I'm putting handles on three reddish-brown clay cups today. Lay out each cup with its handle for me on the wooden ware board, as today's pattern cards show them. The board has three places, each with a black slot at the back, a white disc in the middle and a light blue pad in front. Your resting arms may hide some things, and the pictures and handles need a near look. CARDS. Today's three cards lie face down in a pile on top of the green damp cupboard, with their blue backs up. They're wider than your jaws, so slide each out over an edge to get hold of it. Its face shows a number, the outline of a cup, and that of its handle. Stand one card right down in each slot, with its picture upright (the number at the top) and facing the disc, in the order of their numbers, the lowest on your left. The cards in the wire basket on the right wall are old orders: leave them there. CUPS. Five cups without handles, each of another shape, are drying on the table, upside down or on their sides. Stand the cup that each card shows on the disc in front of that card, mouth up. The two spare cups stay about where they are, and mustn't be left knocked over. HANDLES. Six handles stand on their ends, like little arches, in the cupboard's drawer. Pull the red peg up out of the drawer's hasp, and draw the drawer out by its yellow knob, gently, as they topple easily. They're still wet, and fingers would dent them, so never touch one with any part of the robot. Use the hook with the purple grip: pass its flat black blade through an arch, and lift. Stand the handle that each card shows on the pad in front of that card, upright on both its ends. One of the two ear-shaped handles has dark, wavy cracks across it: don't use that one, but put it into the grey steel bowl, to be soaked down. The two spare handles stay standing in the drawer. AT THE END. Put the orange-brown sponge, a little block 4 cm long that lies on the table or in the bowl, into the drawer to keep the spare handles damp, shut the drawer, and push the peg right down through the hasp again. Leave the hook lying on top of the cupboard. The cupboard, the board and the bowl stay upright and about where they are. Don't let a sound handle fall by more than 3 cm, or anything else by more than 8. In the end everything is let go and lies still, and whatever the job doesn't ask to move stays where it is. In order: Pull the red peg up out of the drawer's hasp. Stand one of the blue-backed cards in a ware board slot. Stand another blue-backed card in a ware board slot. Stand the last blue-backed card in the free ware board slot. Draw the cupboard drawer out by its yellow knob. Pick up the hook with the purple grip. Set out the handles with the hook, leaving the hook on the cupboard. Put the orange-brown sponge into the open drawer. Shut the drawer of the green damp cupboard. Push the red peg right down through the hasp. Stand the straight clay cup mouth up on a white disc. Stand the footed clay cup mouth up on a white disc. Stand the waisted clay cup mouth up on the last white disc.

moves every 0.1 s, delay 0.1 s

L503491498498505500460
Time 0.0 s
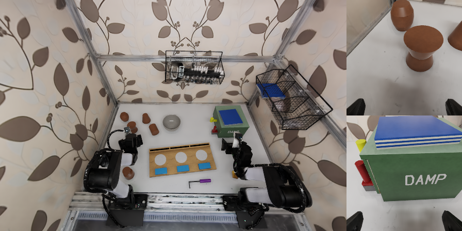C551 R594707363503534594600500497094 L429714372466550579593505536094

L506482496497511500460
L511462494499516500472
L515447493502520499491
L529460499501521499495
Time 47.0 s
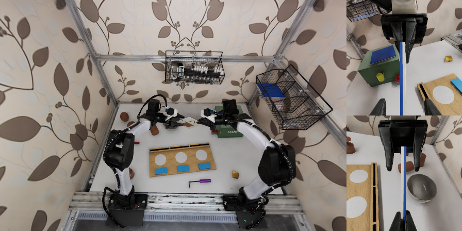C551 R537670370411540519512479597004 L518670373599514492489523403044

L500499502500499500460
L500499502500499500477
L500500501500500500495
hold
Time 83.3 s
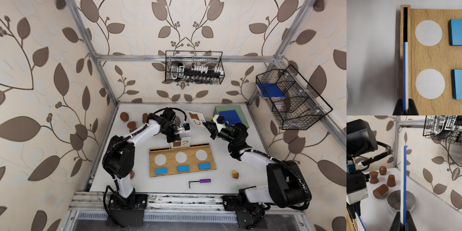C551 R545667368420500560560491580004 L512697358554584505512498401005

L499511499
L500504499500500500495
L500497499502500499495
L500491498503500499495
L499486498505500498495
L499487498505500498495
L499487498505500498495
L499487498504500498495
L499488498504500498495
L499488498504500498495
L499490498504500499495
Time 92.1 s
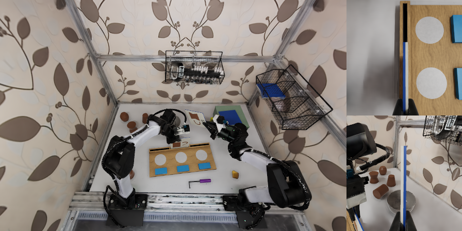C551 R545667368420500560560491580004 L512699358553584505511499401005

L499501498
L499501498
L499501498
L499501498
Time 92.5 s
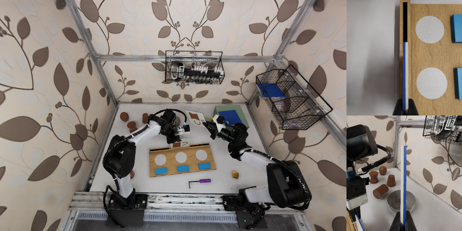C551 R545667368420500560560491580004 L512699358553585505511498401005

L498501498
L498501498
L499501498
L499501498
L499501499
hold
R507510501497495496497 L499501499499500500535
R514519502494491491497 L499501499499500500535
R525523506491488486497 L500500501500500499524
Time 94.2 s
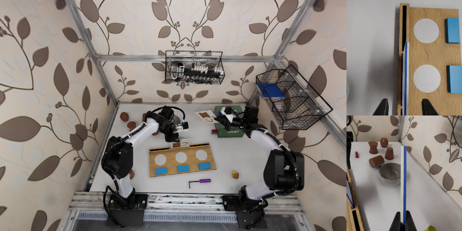C551 R564672380417530547543482588004 L509692358554584504514496401038

R514524486486488484497 L475463502506487493500
R512525482484488482497 L469480508509483492500
R505524479483486481497 L460489507511478491500
R499525474483484480497 L457490508512476490500
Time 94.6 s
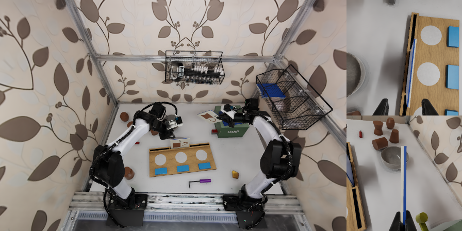C551 R569675383420547537531479593004 L501683358557580515526500403038

R496526470482485479497 L459484511515476489500
R493525467481485479497 L460481513516476488500
R490524464481486479497 L460481513516476488500
R489522462482488478497 L460482513515476489500
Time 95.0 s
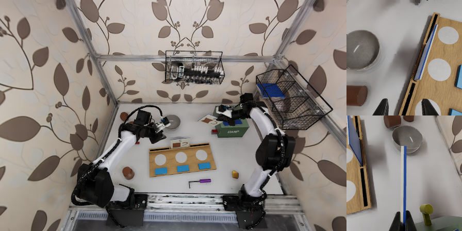C551 R568679381429567524514481597004 L487682358558573536548505412038

R483522454481490479497 L462482512514477489500
R479522449480492480497 L464482511514479490500
R484517453481496484497 L472484510512483492500
R483516455483496484497 L473485509512484492500
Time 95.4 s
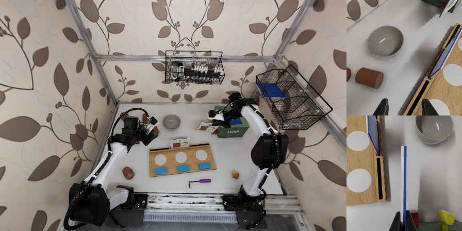C551 R561684373443582509499488599004 L475680359554564555567507426038

R481515456484496484497 L472485509512484492500
R480514457486496485497 L472486507512484493500
R482521466489496490497 L468484507513482492500
R489530476493498494497 L464482507514480491500
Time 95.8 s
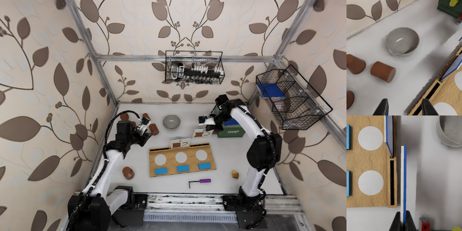C551 R551688366455589500490494599004 L467679360549556567578506437038

R498525482494500496497 L458482507515478491500
R501514487495501498497 L459481507515478491500
R502501490496501499497 L470482507514484493500
R502500487495501500497 L474484507512486494500
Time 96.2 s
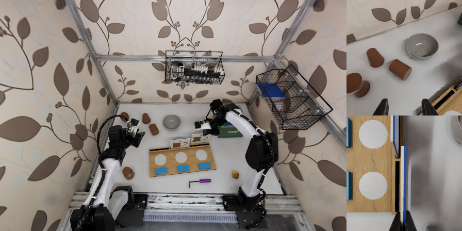C551 R549695365459591499489496599004 L455677361538547580589504455038

R502500484494501499497 L476486507511487495500
R502500484493501499497 L476487506510487496500
R503500483493500499497 L479488505510488496500
R503499486495500500497 L482487505509490497500
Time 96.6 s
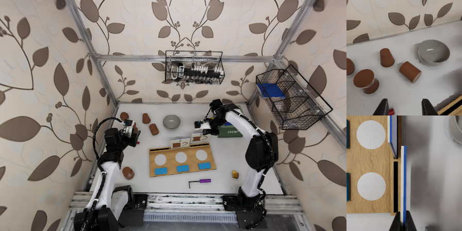C551 R549695364459591499489497599004 L449677362531541586594500466038

R502499489496500500497 L484489504508492499500
R501498494 L485491503508493500500
R499498498 L486494502507493500500
L487496502507493500500
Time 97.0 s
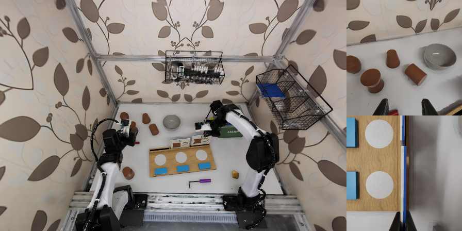C551 R550695361460591495489501599004 L446677363527539588596499471038

R499499501 L487494502507494501500
R498499502 L489491502507495501500
R499499502 L491490502507496501500
R499499502 L494490502507496501500
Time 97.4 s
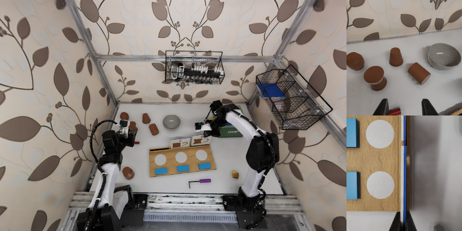C551 R550695361460591495489501599004 L443678363524539589597498474038

R499499502 L494490502507497501500
L494491502506497501500
L495491501506497501500
L496492501505497501500
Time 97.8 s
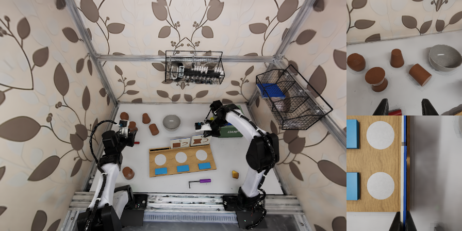C551 R550695361459591494489501599004 L443678363524537590597499475038

R500499502 L497493501504498501500
L498495501
hold
hold
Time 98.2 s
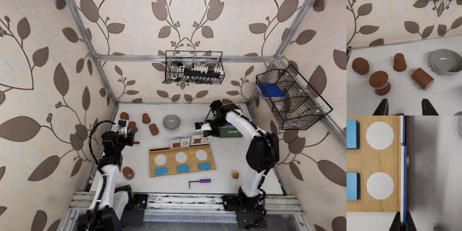C551 R549694361459591495489501599004 L442676363522533592597501477038

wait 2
R500506500499500500497
R500510500497500499497
R500513500496500499497
R500514500496500499497
R500516500495500499497
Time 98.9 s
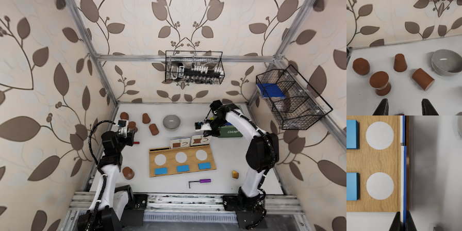C551 R549695361459591494489501599004 L442675363521533592597501477038

R500516500495500498497
R500515500496500499497
R500515500496500499497
R500514499496500499497
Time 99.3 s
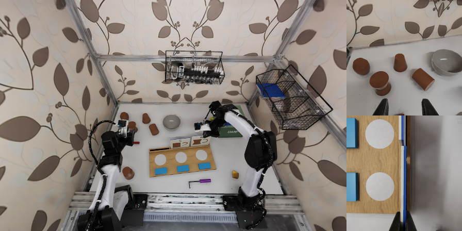C551 R549697361460591492489504599004 L442675363521533592597501477038

R500514499496500499497
R500514499496500499497
R500512498496500499497
R500512498496500498497
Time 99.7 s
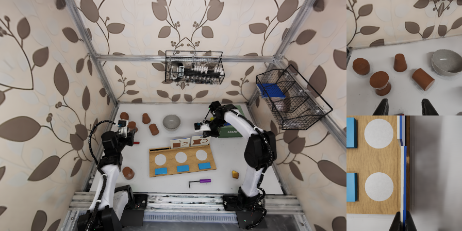C551 R549698362459591492489504599004 L442675363521533592597501477038

R500512498496500499497
R501512498496500499497
R501512498496500499497
R501510498497500498497
R501504497
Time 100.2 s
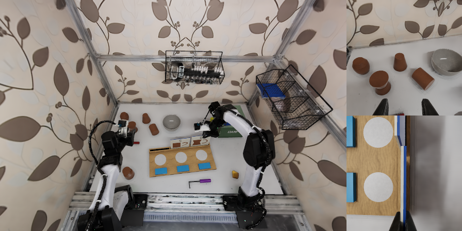C551 R549700362460591490489506599004 L442676363521534592597500477038

R501502496
R501502496
R501502496
R501501497
R501501497499500499540
R501501497499500499540
R501500498499500499540
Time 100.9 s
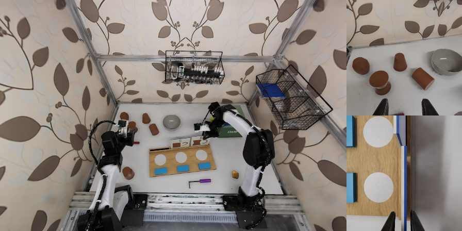C551 R549701362460591489490507599030 L442676363521534592597500477038

R501498501501500499540
R505483500502499500540
R510469499503499500524
R512461500504499501508
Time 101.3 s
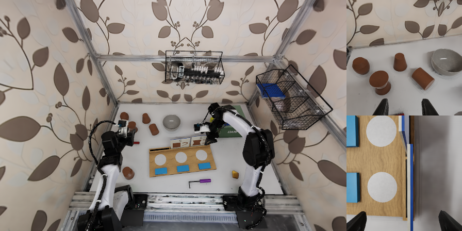C551 R550700360461591487490510599088 L442676363521534592597500477038

R514452504506502500500
R517447506506505500500
R517449506506506499500
R518461513510512499500 L513499499502505499500
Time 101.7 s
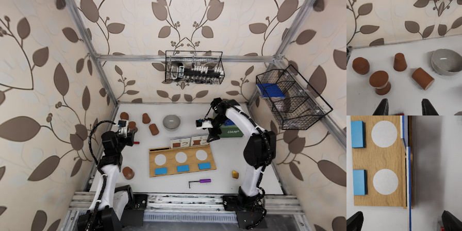C551 R552690362461591490492508599093 L442676363521534592597500477038

R520475519513518498500 L525497497504511497500
R523480524515522497500 L537495494507515496500
R524480530517524497500 L543490493510517495500
R524480533517525497500 L547487493512517495500
